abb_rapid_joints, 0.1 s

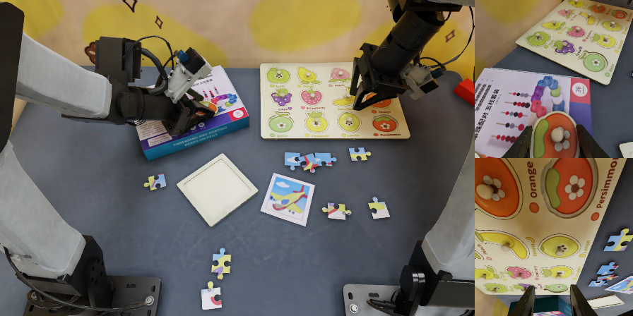R joints -2 116 87 -63 -17 86, 376 -202 70, -1 29 -96, -100 -4 0, 36. L joints -5 98 38 12 41 36, 357 101 60, 45 -69 -56, -84 -55 -1, 44. Camera -84 0 564, 54 5 -84, 4 -100 -3
T_ROB_R: MoveAbsJ [-1.5,115.7,87.5,-62.9,-16.6,85.9], vmax, fine, tool0;
T_ROB_R: g_MoveTo 36.3;
T_ROB_L: MoveAbsJ [-4.5,98.2,38.2,12.0,40.8,36.0], vmax, fine, tool0;
T_ROB_L: g_MoveTo 44.0;

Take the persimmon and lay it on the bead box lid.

T_ROB_R: MoveAbsJ [-2.2,116.0,86.2,-62.9,-16.7,85.8], vmax, fine, tool0;
T_ROB_R: g_MoveTo 36.8;
T_ROB_L: MoveAbsJ [-4.1,98.9,36.9,12.7,41.3,36.6], vmax, fine, tool0;
T_ROB_L: g_MoveTo 39.9;
